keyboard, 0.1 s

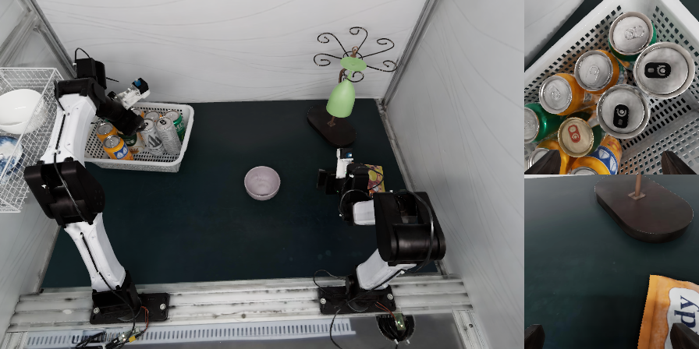R 235 832 544, -11 49 86, 99 8 8, 89. L -393 690 641, 13 87 48, 74 23 -63, 74. Camera 892, 0 84 54, 100 0 0

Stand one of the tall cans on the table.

L> w3 e1 x1
